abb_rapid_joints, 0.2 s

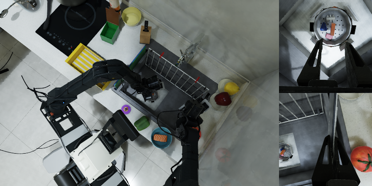R joints 38 105 -105 27 -35 18, 487 -129 380, 61 0 -79, -1 -100 -1, 3. L joints -32 121 -82 6 15 5, 412 100 158, 28 -14 -95, -47 -88 0, 30. Camera 218 -44 1320, 12 15 -98, 78 -62 0
T_ROB_R: MoveAbsJ [38.1,104.6,-105.0,26.9,-35.0,17.8], vmax, fine, tool0;
T_ROB_R: g_MoveTo 3.0;
T_ROB_L: MoveAbsJ [-31.9,121.2,-82.3,5.6,15.5,4.8], vmax, fine, tool0;
T_ROB_L: g_MoveTo 29.6;

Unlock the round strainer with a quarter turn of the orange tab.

T_ROB_R: g_MoveTo 0.0;
T_ROB_L: MoveAbsJ [-31.6,124.0,-84.2,6.9,14.7,5.2], vmax, fine, tool0;
T_ROB_L: g_MoveTo 27.8;
